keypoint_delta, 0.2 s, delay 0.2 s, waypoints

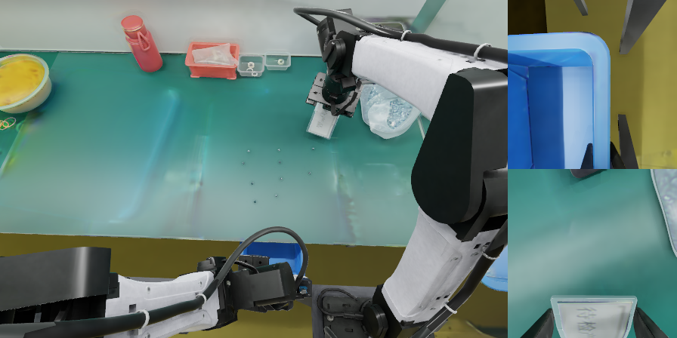R 184 501 399, 16 93 32, 91 -2 -41, 62. L 23 621 14, 35 92 15, -4 17 -98, 10. Camera 568, -1 91 41, 100 1 0

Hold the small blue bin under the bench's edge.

R500500500506499497494500502 L503502505495501510495502498
